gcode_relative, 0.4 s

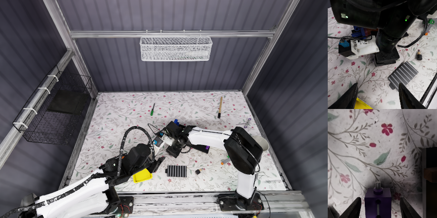R 265 5 24, 14 23 -96, 86 -52 0, 60. L 179 81 167, 55 -57 -61, -72 -69 0, 61. Camera -123 62 872, 63 -1 -78, -2 -100 0

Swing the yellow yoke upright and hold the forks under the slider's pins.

T1 G91 G1 X0.0 Y0.0 Z-0.2 A0.0 B0.0 C0.0 S60.4
T2 G91 G1 X-0.2 Y0.1 Z-0.4 A0.1 B0.1 C0.0 S62.1
